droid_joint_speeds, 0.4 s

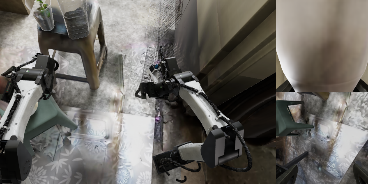R joints 1 84 62 -54 -26 13, 297 -221 452, 21 44 -87, -10 -88 -46, 93. L joints -20 117 100 -69 -70 96, 432 309 537, 35 87 -34, -93 38 1, 82. Camera 44 26 1244, 32 -25 -91, -30 -94 16

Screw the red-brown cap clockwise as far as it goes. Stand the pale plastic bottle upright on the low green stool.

[0.00, 0.00, 0.00, 0.00, 0.00, 0.00, 0.00, 0.00, 0.01, -0.07, 0.08, 0.00, 0.00, 0.56]
